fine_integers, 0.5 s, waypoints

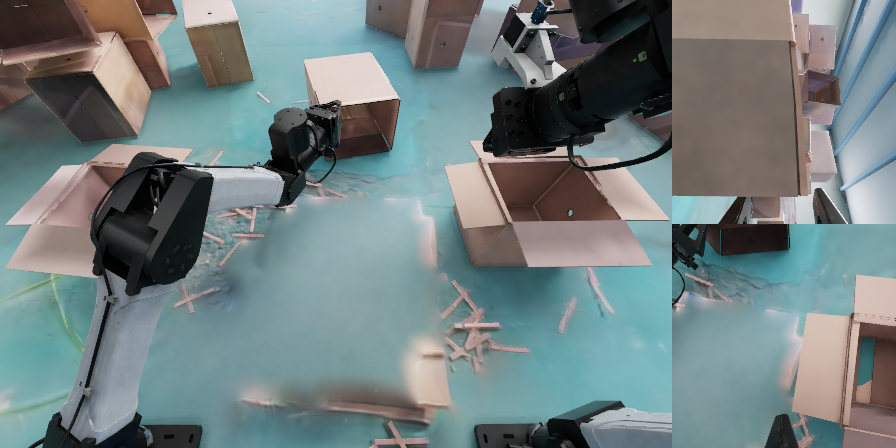R 343 -211 295, 51 16 -84, 17 -98 -8, 0. L 616 -4 161, 89 -46 1, 0 2 100, 41. Camera 37 -7 554, 57 1 -82, 0 -100 -2
34333,-21089,29538,-28946,-2102,-8262,0,61569,-418,16064,13853,8502,8404,4130

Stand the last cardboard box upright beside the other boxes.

34313,-21095,29555,-28951,-2121,-8235,55,62033,264,15051,14157,8800,8542,4097
